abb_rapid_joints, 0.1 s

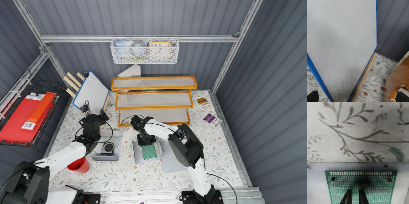R joints 44 122 88 -54 1 33, 292 -26 18, 3 0 -100, 18 -98 0, 10. L joints -18 80 38 23 -34 -24, 407 269 191, 92 29 -28, 35 -91 21, 92. Camera -79 -46 880, 63 -3 -77, -3 -100 1
T_ROB_R: MoveAbsJ [44.2,122.4,87.8,-54.1,1.3,33.4], vmax, fine, tool0;
T_ROB_R: g_MoveTo 9.6;
T_ROB_L: MoveAbsJ [-18.1,80.3,37.7,22.9,-33.9,-24.0], vmax, fine, tool0;
T_ROB_L: g_MoveTo 92.4;

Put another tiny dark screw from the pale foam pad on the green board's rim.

T_ROB_R: MoveAbsJ [43.4,119.6,85.4,-53.9,1.8,32.1], vmax, fine, tool0;
T_ROB_R: g_MoveTo 9.4;
